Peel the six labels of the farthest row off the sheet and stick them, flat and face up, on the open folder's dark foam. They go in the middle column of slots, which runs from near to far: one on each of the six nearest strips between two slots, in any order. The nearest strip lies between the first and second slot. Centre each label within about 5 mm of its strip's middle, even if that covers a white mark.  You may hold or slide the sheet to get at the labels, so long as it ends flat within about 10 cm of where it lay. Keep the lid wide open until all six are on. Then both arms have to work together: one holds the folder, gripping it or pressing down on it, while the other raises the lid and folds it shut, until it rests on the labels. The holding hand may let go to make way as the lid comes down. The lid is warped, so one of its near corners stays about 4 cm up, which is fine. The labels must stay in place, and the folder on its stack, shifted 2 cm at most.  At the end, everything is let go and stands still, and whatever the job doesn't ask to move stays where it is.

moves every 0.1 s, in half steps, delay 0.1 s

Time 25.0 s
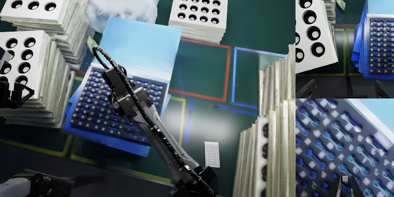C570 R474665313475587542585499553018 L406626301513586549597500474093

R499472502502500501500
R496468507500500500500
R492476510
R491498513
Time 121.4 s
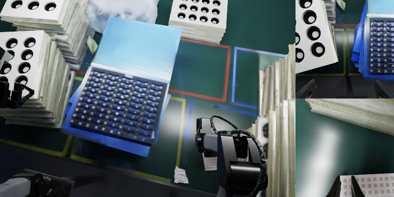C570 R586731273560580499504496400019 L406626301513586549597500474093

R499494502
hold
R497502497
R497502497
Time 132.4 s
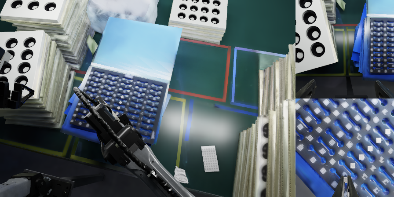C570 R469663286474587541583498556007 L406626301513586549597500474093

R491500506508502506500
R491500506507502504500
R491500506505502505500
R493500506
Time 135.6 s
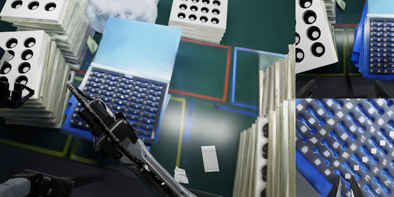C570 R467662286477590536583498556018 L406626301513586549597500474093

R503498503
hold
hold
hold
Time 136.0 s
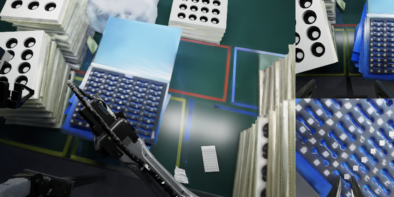C570 R467662286477590536583499556018 L406626301513586549597500474093

hold
R500502502500500500482
R502504501500500498482
R500508502500500498494
R500514502
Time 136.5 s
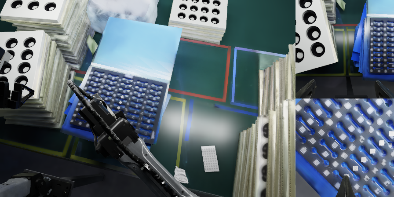C570 R467662286477590536583499556000 L406626301513586549597500474093

R500518502497498497500
R500522502
R500526500497498495500
R501524498497498495500
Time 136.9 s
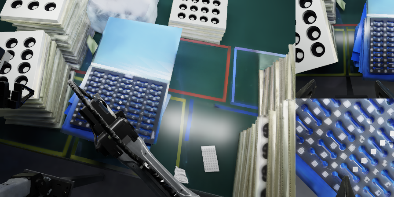C570 R467663286478591536583498556000 L406626301513586549597500474093

R501520498
R501516498
R501514498
R501514498
R501514498
R501514498
R501514498
R501514498
R501512498
R501512498
R501512498
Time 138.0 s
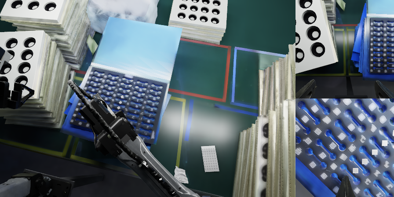C570 R467665287479591535583498556000 L406626301513586549597500474093

R501512498
R501512498
R501500498500500500500
R500488500502500501500
R500476498503500505500
R501464498506500507500
R503452497508500508500
R503438495511500512500
R516428498510502516514
R529420499509504519506
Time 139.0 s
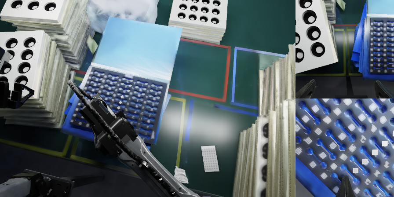C570 R467664286478591535583498556001 L406626301513586549597500474093

R556410518507508531500
R576406533508512543500
R599410554505516556500
R606412571508516566500
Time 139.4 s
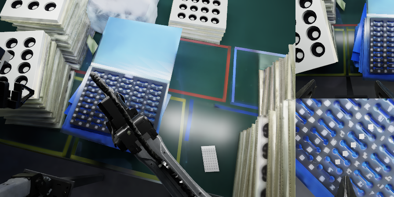C570 R479660290472589535586507550002 L406626301513586549597500474093

R600418581509514572500
R593424580509512574500
R585426580512508575500
R581424579514508575500
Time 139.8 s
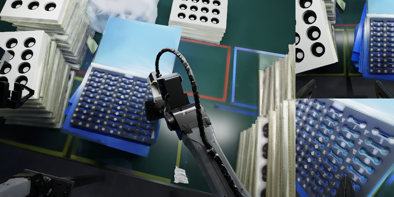C570 R502658304454580539588534533002 L406626301513586549597500474093

R580430584514508575500 L520504497500506500460
R579444590512508575500 L542508496500514500460
R578464594508508574500 L586518492500528500460
R579464598507510572500 L615524491502538500460
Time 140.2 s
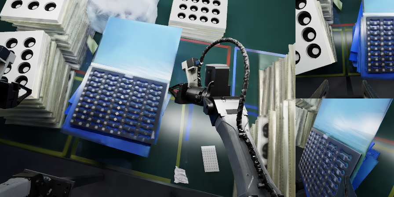C570 R521656319436561547575562523002 L410627301516587547595500468049

R573460608511510571500 L629530490504542501462
R571450617515512570500 L630530494506540501482
R558462624517512570500 L625536499508538498500
R549478626517512570500 L624542503508538498500
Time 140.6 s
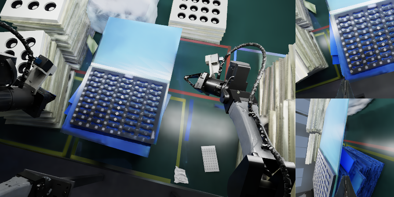C570 R537664336426540554553584511002 L432632297528587540582499443002

R525490632514514569500 L621560508506538499500
R512494635516514566500 L622574512506540499500
R494470621518514559500 L604580514508538498500
R482448607520512551500 L591580517510536498500
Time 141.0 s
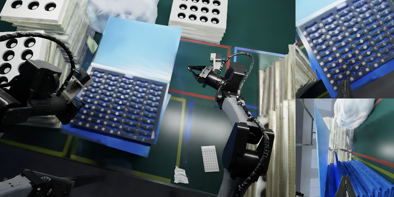C570 R544679356424518563524597502002 L451643295536587533568499426002

R468422580520510539500 L568564519509532496500
R460410565522508530500 L553552516509528494500
R466414545519506518500 L538536513507522494500
R475428535517506510500 L529526508507518494500
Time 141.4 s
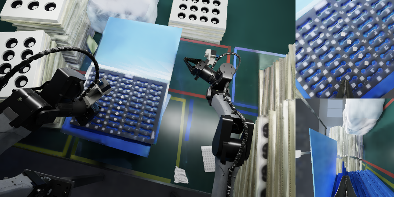C570 R540680367425502566506600503002 L459654296540587529557501418002

R489444523512504507500 L524516505505514495500
R495452515511504504500 L519512502501510498500
R496454511511502502500 L514508499501508498500
R496454509511502502500 L512506497500508498500
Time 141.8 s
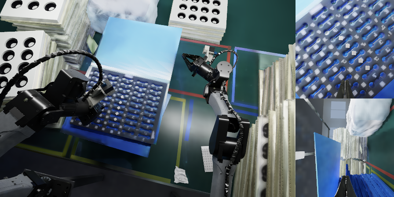C570 R538678370426499567503600504002 L461656297542586529554502416002

R496454509511502502500 L512506497500506498500
R496454509511502502500 L509508496498506499500
R496458507510502500500 L507508496
R495468503508502500500 L505508497
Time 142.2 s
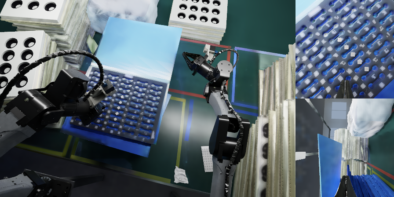C570 R539676371427498568502600506002 L462656297544585529552502415002

R494478501506500501500 L503504497
R496482501
R498484500
R500490500
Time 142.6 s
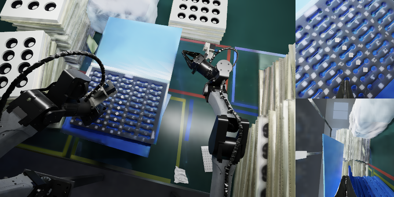C570 R538674371427496568502600508002 L463657297544585527551501414002

R500494500
R500494500
R500496500
R500496500
R500496500
R500496500
R500496500
R500496500
R500496500
R500496500
R500496500
R500496500
R500496500
R494496501 L499508502
R486496503 L497514505
R473498507 L498524509
R461500509 L496532511
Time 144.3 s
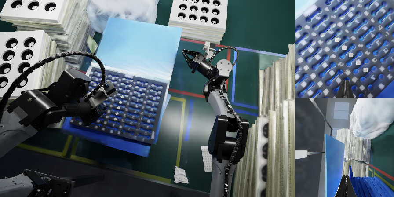C570 R537672371427495568502600510002 L463658297544586527551501414002

R453504511 L498532511
R453512511 L500528508
R464520511494502499500 L500520510
R474526512494504499500 L500514510
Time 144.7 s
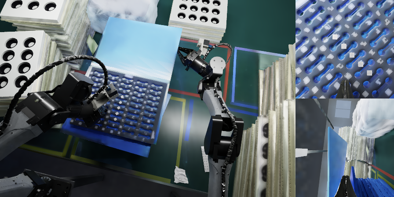C570 R529669372426493566501599512002 L463663297543586526551501414002

R486532512493504498500 L500512508
R494534510493504498500 L498510507
R498540507493504498500 L492522500
R499544504491502498500 L485532495
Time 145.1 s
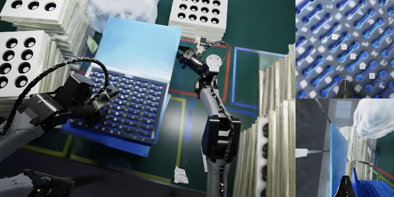C570 R526667374426493567501599512002 L463665297544586526551501414002

R501544504491502498500 L476548487
R499544502493502498500 L470568478
R499542502493502498500 L465578475496498507500
R499542502493502498500 L460588470489498513500
